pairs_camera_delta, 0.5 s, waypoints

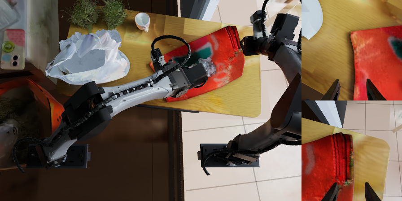R 370 -221 884, -11 -33 94, 99 -13 6, 43. L 36 -77 843, -19 -22 96, 92 -37 10, 43. Camera 871, 3 -23 -97

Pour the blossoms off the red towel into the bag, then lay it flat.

R: position x=+0 y=-3 z=+4 rotation rx=+1.6 ry=-0.3 rz=-0.9 grip=-1 | L: position x=-6 y=+1 z=+10 rotation rx=+1.1 ry=-2.5 rz=+0.1 grip=-1
